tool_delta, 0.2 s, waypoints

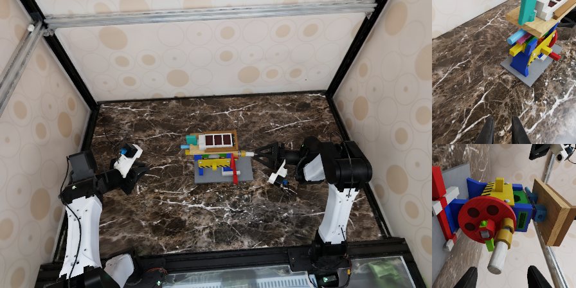R 157 819 479, -99 1 10, -2 -100 -6, 48. L -233 726 376, 59 53 61, 72 0 -69, 19. Camera 927, 0 84 54, 100 0 0

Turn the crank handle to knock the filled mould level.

R499500507500501500501 L500500500
